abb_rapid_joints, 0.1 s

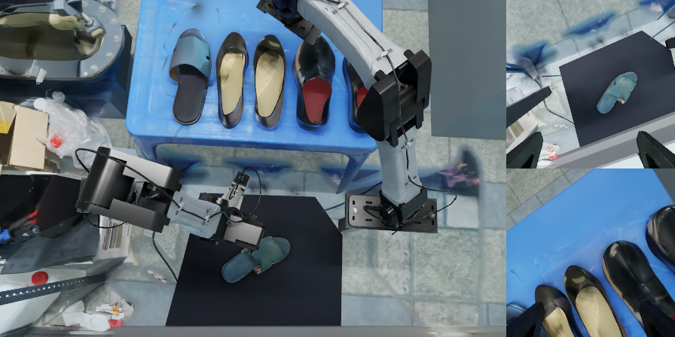R joints 40 124 121 -76 20 71, 390 -58 658, 36 -15 -92, -53 -85 -7, 92. L joints -104 107 36 -18 -13 -82, -17 72 421, 22 -6 -97, -37 -93 -2, 91. Camera -104 4 1455, 20 1 -98, 6 -100 0
T_ROB_R: MoveAbsJ [40.2,124.2,121.2,-75.9,20.5,70.9], vmax, fine, tool0;
T_ROB_R: g_MoveTo 91.9;
T_ROB_L: MoveAbsJ [-103.5,106.7,35.8,-18.3,-13.4,-81.8], vmax, fine, tool0;
T_ROB_L: g_MoveTo 91.3;

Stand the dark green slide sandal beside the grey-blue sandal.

T_ROB_R: MoveAbsJ [40.0,124.0,120.7,-75.8,20.2,71.2], vmax, fine, tool0;
T_ROB_R: g_MoveTo 92.2;
T_ROB_L: MoveAbsJ [-109.0,115.0,36.0,-13.6,-15.4,-84.6], vmax, fine, tool0;
T_ROB_L: g_MoveTo 92.1;
